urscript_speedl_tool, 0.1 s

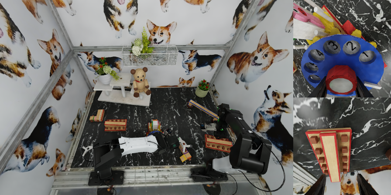R 468 791 359, 19 98 -2, 26 -3 96, 53. L 58 800 314, -4 86 51, 72 38 -58, 42. Camera 884, 0 76 65, 100 0 0

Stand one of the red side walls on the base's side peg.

speedl(in_tool([-0.028, -0.022, 0.023, 0.04, -0.05, 0.01]), a=5) # right
rq_move(111) # right
speedl(in_tool([0.000, 0.000, 0.000, 0.00, 0.00, 0.00]), a=5) # left
rq_move(254) # left
